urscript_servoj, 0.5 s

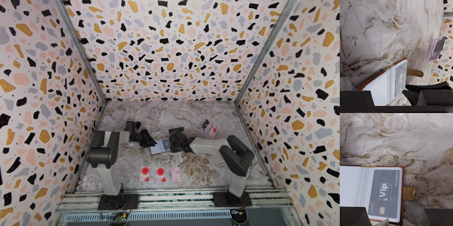R joints 47 108 61 -7 9 29, 295 6 16, 52 33 -79, 31 -93 -18, 23. L joints -5 107 52 -6 51 -36, 317 129 47, 23 -80 -56, 18 -53 83, 22. Camera -133 61 883, 66 -4 -75, -3 -100 3
servoj([0.8273, 1.8810, 1.0699, -0.1208, 0.1589, 0.5103]) # right
rq_move(176) # right
servoj([-0.0799, 1.8697, 0.9003, -0.1104, 0.8916, -0.6268]) # left
rq_move(180) # left

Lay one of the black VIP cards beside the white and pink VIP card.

servoj([0.8212, 1.8762, 1.0623, -0.0694, 0.2428, 0.5001]) # right
rq_move(172) # right
